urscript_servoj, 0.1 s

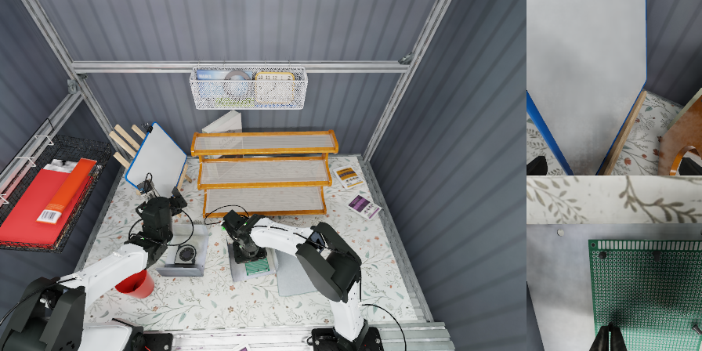R joints 49 114 76 -46 0 38, 255 -13 23, 7 9 -99, 18 -98 -8, 3. L joints -18 80 38 23 -34 -24, 407 269 191, 92 29 -28, 35 -91 21, 92. Camera -79 -46 880, 63 -3 -77, -3 -100 1
servoj([0.8513, 1.9981, 1.3324, -0.7953, -0.0044, 0.6649]) # right
rq_move(246) # right
servoj([-0.3159, 1.4014, 0.6581, 0.3988, -0.5911, -0.4188]) # left
rq_move(0) # left

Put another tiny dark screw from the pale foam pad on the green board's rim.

servoj([0.8594, 1.9860, 1.3292, -0.7873, 0.0137, 0.6625]) # right
rq_move(255) # right
